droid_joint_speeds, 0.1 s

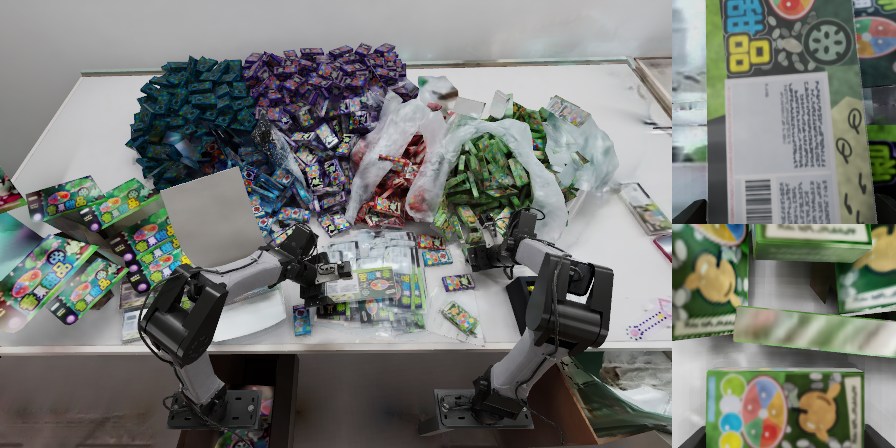R joints -18 105 58 -20 -12 -27, 387 -391 15, 43 9 -90, 19 -98 0, 80. L joints -33 103 60 -23 26 51, 291 41 38, 6 -56 -83, -100 -3 -6, 91. Camera -96 4 917, 56 2 -83, 0 -100 -3

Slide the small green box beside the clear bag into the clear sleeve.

[0.00, 0.00, 0.01, -0.01, 0.00, 0.00, 0.17, 0.00, 0.01, 0.01, 0.00, 0.00, 0.01, 0.00]
